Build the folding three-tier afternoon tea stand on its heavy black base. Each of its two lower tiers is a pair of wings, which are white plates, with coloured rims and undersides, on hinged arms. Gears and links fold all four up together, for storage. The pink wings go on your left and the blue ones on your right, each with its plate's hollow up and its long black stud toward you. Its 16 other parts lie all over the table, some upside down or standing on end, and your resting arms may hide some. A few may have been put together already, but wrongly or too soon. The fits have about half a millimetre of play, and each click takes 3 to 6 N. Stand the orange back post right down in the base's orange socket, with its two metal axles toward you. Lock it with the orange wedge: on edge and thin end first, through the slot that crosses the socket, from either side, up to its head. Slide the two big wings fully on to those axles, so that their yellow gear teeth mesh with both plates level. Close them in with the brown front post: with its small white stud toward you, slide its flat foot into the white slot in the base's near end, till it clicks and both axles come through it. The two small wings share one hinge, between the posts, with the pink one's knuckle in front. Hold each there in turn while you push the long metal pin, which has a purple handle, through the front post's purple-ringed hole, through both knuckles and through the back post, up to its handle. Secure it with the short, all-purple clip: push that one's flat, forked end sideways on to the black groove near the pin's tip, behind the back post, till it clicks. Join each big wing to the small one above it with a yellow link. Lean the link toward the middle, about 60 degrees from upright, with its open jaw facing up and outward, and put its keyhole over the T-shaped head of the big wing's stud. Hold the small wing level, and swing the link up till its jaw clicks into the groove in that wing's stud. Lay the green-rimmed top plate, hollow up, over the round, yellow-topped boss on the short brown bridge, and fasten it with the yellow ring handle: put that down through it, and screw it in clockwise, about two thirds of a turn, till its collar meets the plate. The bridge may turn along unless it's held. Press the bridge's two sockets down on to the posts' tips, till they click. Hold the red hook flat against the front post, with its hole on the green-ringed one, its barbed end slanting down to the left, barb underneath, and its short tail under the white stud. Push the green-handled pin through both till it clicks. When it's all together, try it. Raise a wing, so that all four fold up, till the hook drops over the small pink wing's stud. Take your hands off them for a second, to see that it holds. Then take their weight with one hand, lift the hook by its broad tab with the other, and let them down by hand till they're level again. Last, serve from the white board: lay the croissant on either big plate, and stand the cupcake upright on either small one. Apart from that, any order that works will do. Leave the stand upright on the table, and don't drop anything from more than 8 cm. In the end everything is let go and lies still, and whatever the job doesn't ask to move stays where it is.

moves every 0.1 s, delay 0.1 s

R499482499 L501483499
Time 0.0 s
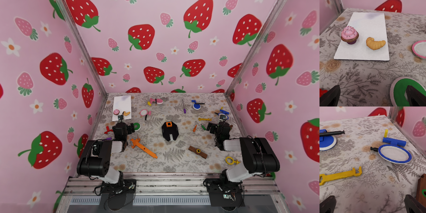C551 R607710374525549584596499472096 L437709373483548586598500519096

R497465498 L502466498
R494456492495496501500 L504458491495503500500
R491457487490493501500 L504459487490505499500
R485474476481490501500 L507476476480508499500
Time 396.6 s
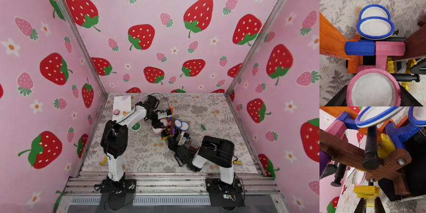C551 R517710348454523586553584506013 L508696367554584506512499401069

L495497498499500510490
L496499498500500505490
L497499498499500503490
L497499498499500503490
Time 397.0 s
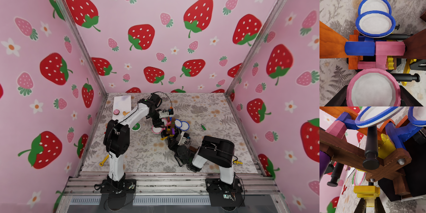C551 R517710348454523586553584506013 L507695367547588505512500401069

L497499498499500503490
L498500498
L498500499
hold
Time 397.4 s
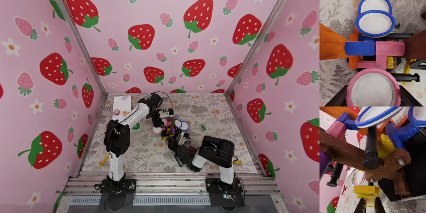C551 R517710348454523586553584506013 L507695367545589505512500401069

hold
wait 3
R501500503499500500490
R501500506499501499490
R500499506
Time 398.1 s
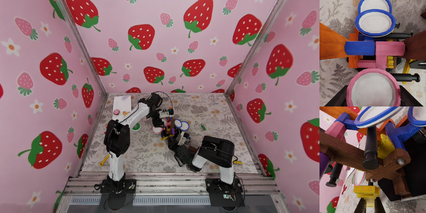C551 R517710348454523586554584506013 L507695367545589505512500401069

R499498506
R499498504
R500499503
R500499502
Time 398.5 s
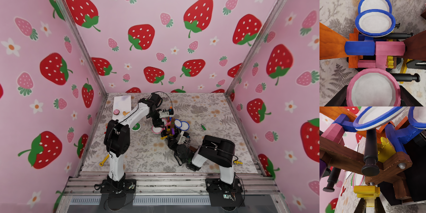C551 R517710350455524586554584505013 L507695367545589505512500401069

hold
hold
R500498501
R499498502
R499498503
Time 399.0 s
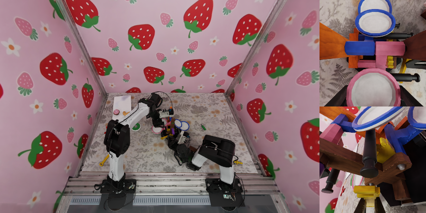C551 R517710350455524586554584505013 L507695367545589505512500401069

R499499505
R499500506
R499500506
R499501506
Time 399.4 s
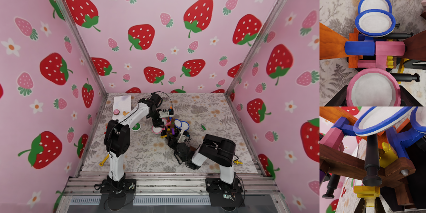C551 R517709352455524586553584505013 L507695367545589505512500401069

R499501504
R499501503
hold
hold
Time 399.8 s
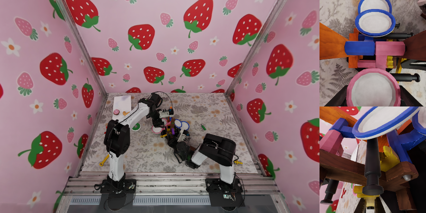C551 R517709353455524586553584504013 L507695367545589505512500401069

hold
hold
R498499499501500495490 L500499500500500501490
R497497498501499491490 L500498500500500503490
R496495498502500486490
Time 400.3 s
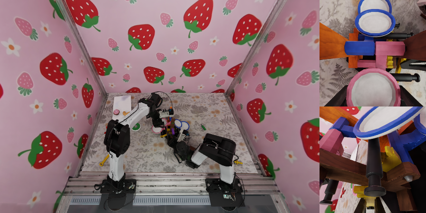C551 R516709353455525586555583505013 L507695367544590504512499401069

R496494498502500483490
R496495498502501482490
R496495498502501481490
R496495498502501481490
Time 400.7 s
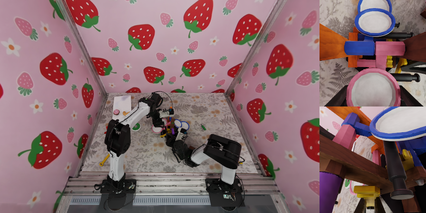C551 R515708353458530586567574507013 L507695367543590504512499401069

R496495498502501481490
R495495498502501481490
R495495498503501481490
R497497498502501486490
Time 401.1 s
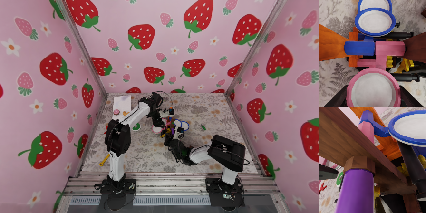C551 R513706353464535586579561508013 L507695367542590504512499401069

R499498498501501492490
R500499499500501496490
hold
hold
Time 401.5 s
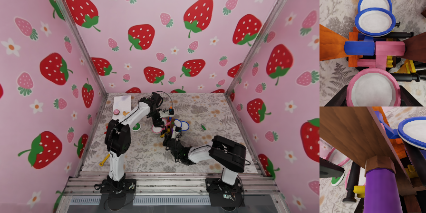C551 R512706353467537587583554509013 L507695367542591504512499401069

hold
hold
hold
hold
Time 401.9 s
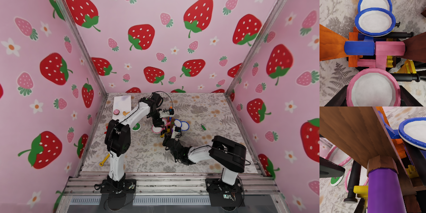C551 R512705353468537587584553509013 L507695367542591504512499401069

hold
hold
R500500499501500499490 L500500501500500498490
R499499499502501498490 L499501502500499497490
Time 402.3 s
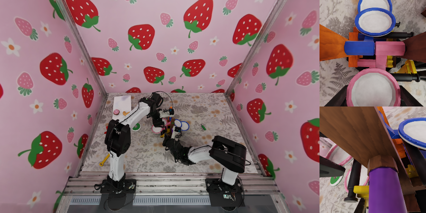C551 R512705352468537587584553508013 L507695367542591504512500401069

R498499499502501496490 L499501501
R497499500502501495490
R497499500501500494490
R497500501501500494490
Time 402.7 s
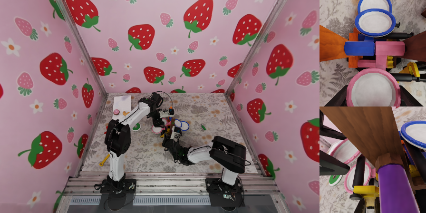C551 R512705352470537588586549509013 L507695367543590505511500401069

R497500501501500494490
R497499501501500494490
R498500500501500496490
hold
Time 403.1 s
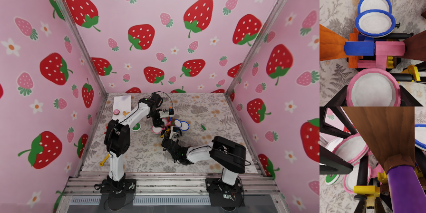C551 R511705352472539588589544509013 L507695367544590505512500401069

hold
hold
hold
hold
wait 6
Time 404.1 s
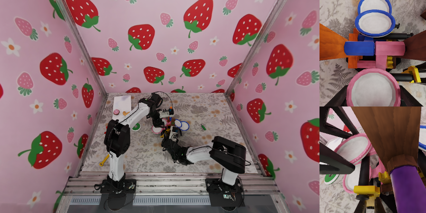C551 R511705352472538588590543510013 L507695367544589505512499401069

hold
hold
hold
R499500501500499499490
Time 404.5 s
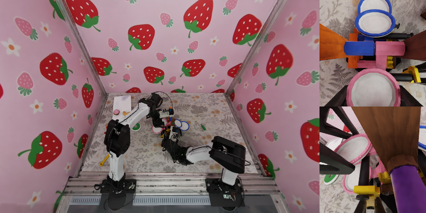C551 R511705352473538588590542509013 L507695367544589505512499401069

R500500501500499497490
R498499500500499496490
R497499500500499494490
R497499500500499493490
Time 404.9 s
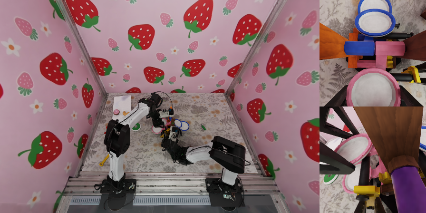C551 R511705352473538588591541510013 L507695367544590505512499401069

R497499499500499492490
R497499499500499492490
R497500499500499492490
R499500499500500494490
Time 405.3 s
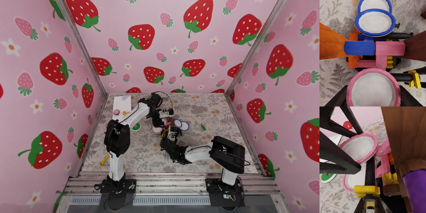C551 R510704352475540588593535511013 L507695367544590505512499401069

R499500499500500496490
hold
hold
hold
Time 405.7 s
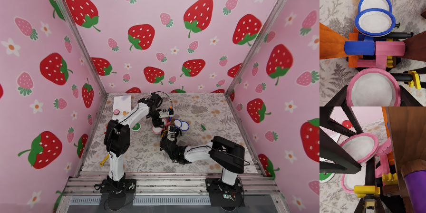C551 R510704352476540588594533510013 L507695367544590505512499401069

hold
hold
hold
hold
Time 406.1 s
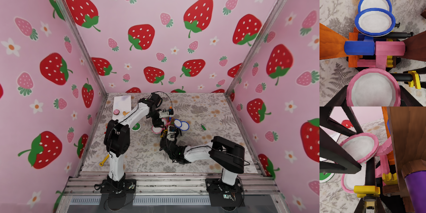C551 R510704352477541588594532510013 L507695367544590505512499401069

hold
R500500500500499499524 L501501500499500500514
R501500501500499499524 L501501500499500500514
R501501501500500500520 L501501500499500500513
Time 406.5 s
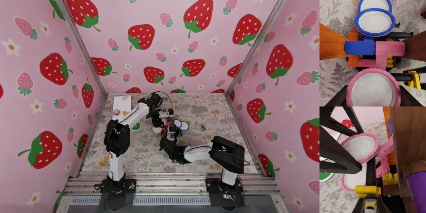C551 R509704352477540588595530511025 L507695367544590504512499401075

R503503500
R506499491499501503500 L496491501
R508496482498502504500 L491481501
R515493472497502503500 L484477498501499501500
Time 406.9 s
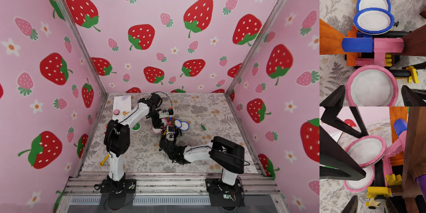C551 R508703351476540588595528513036 L506695366543590503513497401082

R523491467496502503500 L477475496501497502500
R534492466494501500500 L471482490500495504500
R542496468492501498500 L467486486499494506500
R542501472492501496500 L469492485499494506500
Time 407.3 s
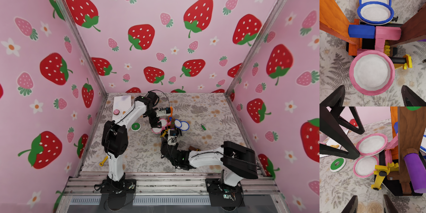C551 R511697340472541587594530517036 L500691365541591503517496401082

R546503477490500494500 L464498483497492508500
R550505480489499492500 L461501481496490509500
R555505481487497490500 L457501479496488510500
R542509485489498492500 L468498485498491507500
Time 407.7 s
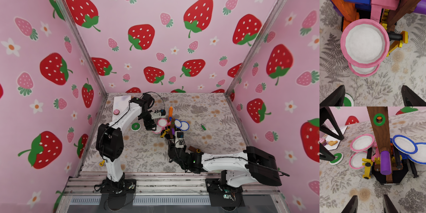C551 R521692334471546584595527518036 L490692359534594501525492403082

R542512490487497491500 L468499485498491508460
R545515493486495488500 L465501484497491508460
R553511494485494488500 L457504479495489510473
R541511492488494491500 L465501484497491508494
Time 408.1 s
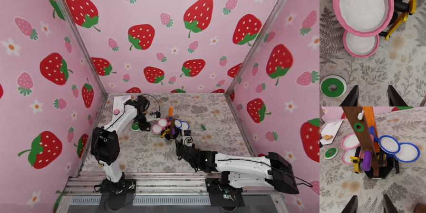C551 R532688332471553580595523519036 L480693354527596500535490407041

R539514491487493489500 L466501483497491509500
R540517492485491487500 L465503481497491509500
R547511494484491487500 L458506477495489511500
R535506493487493492500 L465503482497491509500
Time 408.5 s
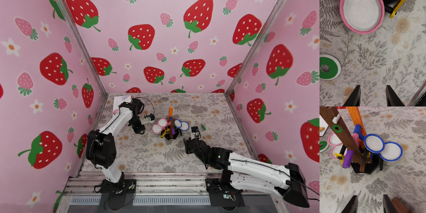C551 R545686333473561574596516522036 L470695349519598497545489411037

R530502490487491493500 L466504483497491509500
R531503490486489493500 L464506481496491509500
R540500493485490492500 L458508477495489510500
R529500491487491495500 L466505482496492509500
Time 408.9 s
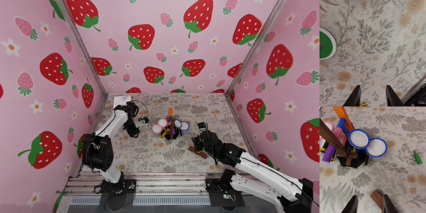C551 R557683335475570568596509525036 L460698344512599494555488417037

R524500490487488495500 L467506482496492509500
R525502492485487495500 L465507481496492510500
R534499497485489495500 L459511476495490511500
R522500494487490497500 L467506482497493509500
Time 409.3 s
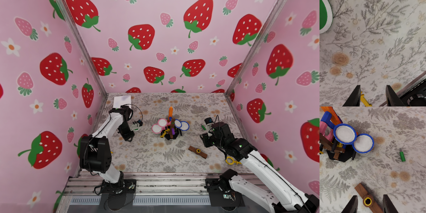C551 R569680337479577560596504529036 L450701339505599489563488423037

R516502496488488498500 L468507483497493509500
R515501501487487499500 L466508483497492509500
R524498511487490499500 L460512479495490511500
R516498507490492500500 L468508484497493509500
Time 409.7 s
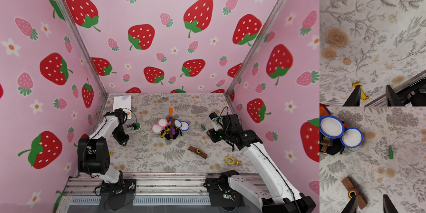C551 R578677342481584551594499535036 L440705333499599483571489431037

R510499507492491501500 L468509486497494509500
R509499511492492502500 L465511485497493510500
R513497519491494502500 L462513481496492511500
R511499515492496503500 L468510484497494509500
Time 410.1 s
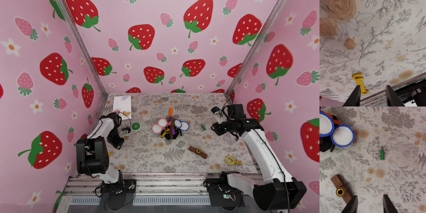C551 R585675349482588545591497542036 L431709328494597478579491439037

R502502502494497504500 L473508487497496508500
R496503491495499506500 L476507490498497508500
R494504488495500507500 L477508489497498507500
R494503490496502507500 L480507489496498506500
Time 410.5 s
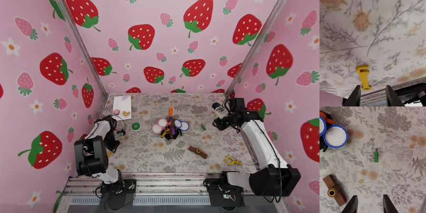C551 R588675353483589542589495546036 L423712324489596475584496446037

R495503491496502507500 L483506491496499505500
R495502491496503507500 L486506492497500504500
R496502492497503506500 L487505491497500504500
R497502494497503505500 L488505491496500504500
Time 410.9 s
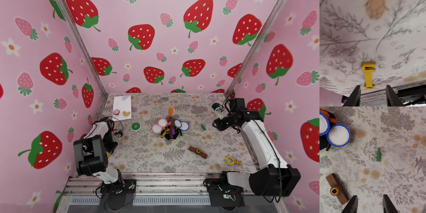C551 R587675352480589540588498547036 L419714322487596474586498449037

R498502495498502503500 L488504492496500504500
R499502497 L488505492496500503500
R500502498 L491503492497501503500
R501502499 L493502493497501502500
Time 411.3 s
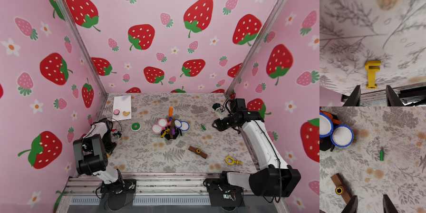C551 R586675351478589539589502545036 L417715321485595472587499451037

R501502499 L496501494497502502500
L496500495497502502500
L496500495497502501500
L496500495497502501500
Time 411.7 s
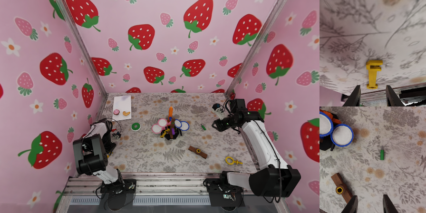C551 R586675351478590539589503545036 L416715321484595472587500451037

L497501495
L498500496
L499500497
L500500498
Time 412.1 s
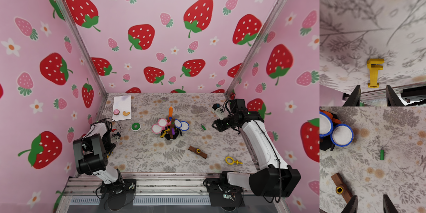C551 R586675351478590539589503545036 L415715320483594471586500450037

L501500498
L501500498
L501500498
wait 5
L499505499
L498510497
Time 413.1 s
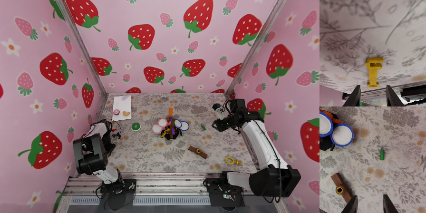C551 R586675351478590539589503545036 L415716320483594469586499450037

L498511498
L497511502
L496510505503500501500
L496511505504500502500
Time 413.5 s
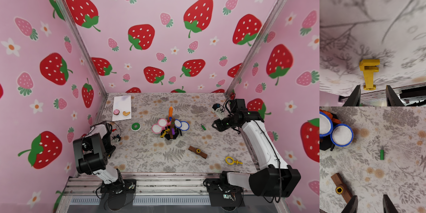C551 R586675351478590539590503544036 L415718317484593467587497450037

L496511504503500501500
L496511504503501501500
L495510505503501501500
L496507506503501502500
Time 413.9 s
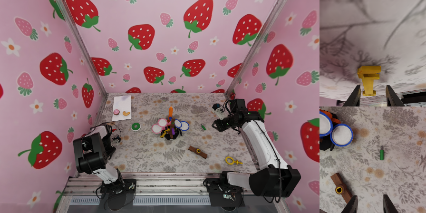C551 R586675351478590539590503545036 L415721316485593467587497451037

L496504507503501502500
L497502507503501502500
L497502506
L498501505
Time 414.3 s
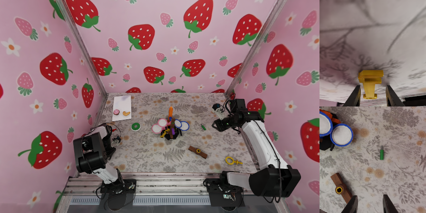C551 R586675351478590539589503545036 L414722316484593468587498450037

L498501505
L498501505
L499501504
L500500502
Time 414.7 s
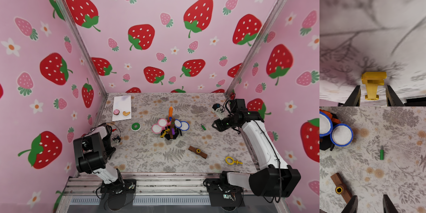C551 R586675351478590539589503545036 L414723317483594470587499450037

hold
hold
hold
L500500500500500500463
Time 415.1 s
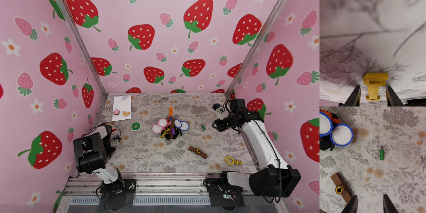C551 R586675351478590539589503545036 L414723317483594470587500450037

L500500500500500500463
L500500500500500500485
L500500500500500499488
L500500500500500499488
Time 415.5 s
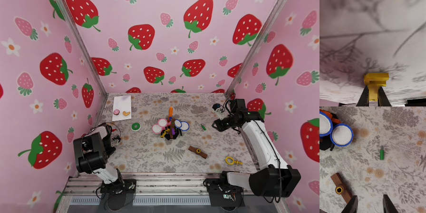C551 R586675351478590539589503545036 L414723317483594470587500450013

L500500500500500500488
hold
hold
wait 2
R489505504502493503540 L502488500
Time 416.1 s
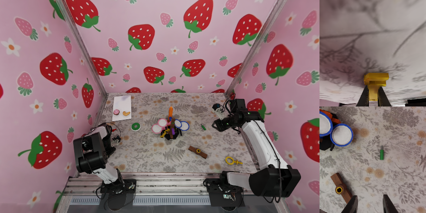C551 R586675351478590539589503545036 L414723317483594470586500450013

R479509508504486506540 L503476501
R471512511505481508537 L515469504504496496490
R467511515506479510517 L527464508509492493490
R470508515506481509509 L529471506509491492490
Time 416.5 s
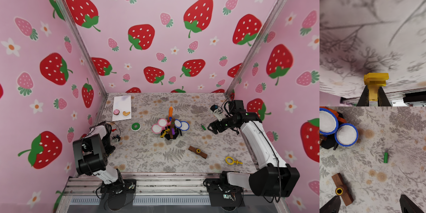C551 R583678352472588538585504553087 L415718318483594471587500450013

R470509515506481509500 L537476504510488488490
R468509514506480510500 L542480506511485486490
R471508512505482509500 L538482507511487488490
R469510512505481510500 L542483509512486487490
